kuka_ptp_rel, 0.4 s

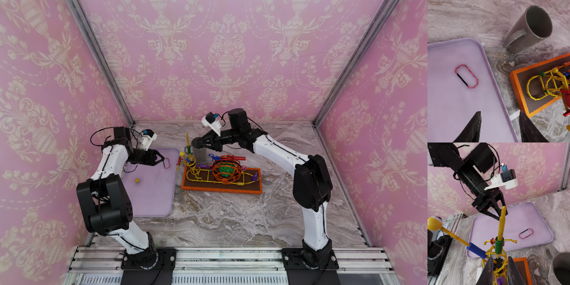R joints 35 118 100 -10 -53 -6, 380 114 261, -1 96 -29, 95 -8 -29, 17. L joints 17 95 73 -49 37 27, 372 311 157, 41 -50 -77, -37 -86 36, 43. Camera -120 58 882, 63 0 -78, 0 -100 0

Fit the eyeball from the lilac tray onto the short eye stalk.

R: GRIP(15.6)
L: PTP_REL {A1 2.85, A2 2.60, A3 -1.12, A4 -0.41, A5 -17.93, A6 -16.30}
L: GRIP(48.7)
